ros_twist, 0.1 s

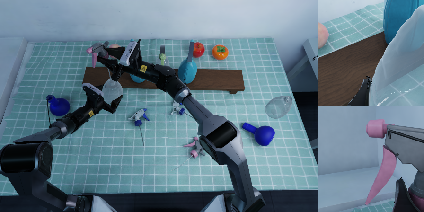R 455 169 342, 34 93 15, 94 -34 -6, 33. L 439 191 119, 78 -53 -33, -58 -81 -6, 85. Camera 22 -18 857, 43 1 -90, -1 -100 -2

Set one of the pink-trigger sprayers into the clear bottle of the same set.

right_twist: {linear: {x: -0.019, y: -0.005, z: 0.007}, angular: {x: 0.00, y: -0.06, z: 0.13}}
right_gripper: {position: 0.000}
left_twist: {linear: {x: -0.001, y: -0.024, z: 0.011}, angular: {x: -0.15, y: -0.06, z: -0.08}}
left_gripper: {position: 0.045}
